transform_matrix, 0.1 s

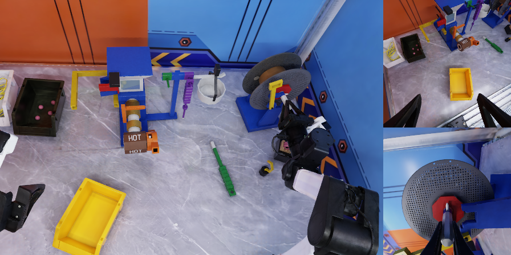R 466 -426 182, 100 -2 -3, -3 10 -99, 16. L 197 220 340, 62 -29 -73, -43 -90 0, 86. Camera 6 2 847, 50 -16 -85, -9 -99 14
right matrix: -0.023 -0.032 0.999 0.466 -0.995 0.096 -0.020 -0.426 -0.095 -0.995 -0.034 0.182; gripper: 0.016
left matrix: 0.661 -0.426 0.618 0.197 -0.308 -0.905 -0.294 0.220 0.684 0.004 -0.729 0.340; gripper: 0.086

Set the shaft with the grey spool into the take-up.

right matrix: -0.015 -0.026 1.000 0.467 -0.996 0.092 -0.012 -0.424 -0.092 -0.995 -0.027 0.176; gripper: 0.001
